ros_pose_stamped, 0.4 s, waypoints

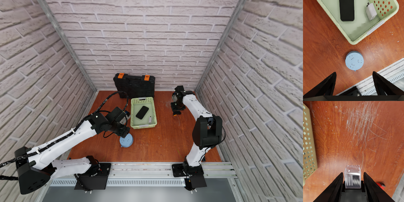R 398 -263 135, 23 2 -97, 17 -99 2, 43. L 211 126 167, 25 -17 -95, -50 -87 2, 80. Camera -48 -61 800, 63 0 -78, 0 -100 1
right_pose: {position: {x: 0.3976, y: -0.2628, z: 0.1348}, orientation: {x: 0.989, y: 0.084, z: 0.119, w: 0.000}}
right_gripper: {position: 0.0433}
left_pose: {position: {x: 0.2106, y: 0.1258, z: 0.1675}, orientation: {x: 0.955, y: -0.253, z: 0.145, w: 0.051}}
left_gripper: {position: 0.0804}

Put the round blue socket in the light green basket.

right_pose: {position: {x: 0.3191, y: -0.1343, z: 0.1537}, orientation: {x: 0.994, y: 0.033, z: 0.102, w: 0.002}}
right_gripper: {position: 0.0000}
left_pose: {position: {x: 0.1262, y: 0.1643, z: 0.0857}, orientation: {x: 0.960, y: -0.241, z: 0.139, w: 0.036}}
left_gripper: {position: 0.0797}
